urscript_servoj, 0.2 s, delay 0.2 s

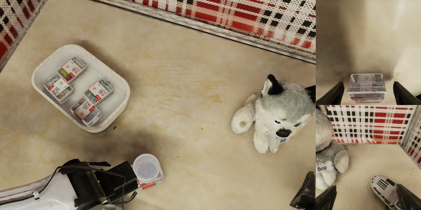R joints 2 91 16 63 3 -2, 381 -303 113, 98 -3 -21, -2 -100 4, 90. L joints -40 93 48 -57 -13 49, 178 205 22, -2 30 -96, -100 0 2, 74. Camera 150 -1 782, 39 14 -91, 33 -94 0
servoj([0.0328, 1.5890, 0.2769, 1.1010, 0.0585, -0.0269]) # right
rq_move(0) # right
servoj([-0.6937, 1.6262, 0.8376, -0.9916, -0.2288, 0.8517]) # left
rq_move(45) # left

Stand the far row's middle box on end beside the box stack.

servoj([-0.6824, 1.5854, 0.8475, -1.0274, -0.2358, 0.8605]) # left
rq_move(147) # left
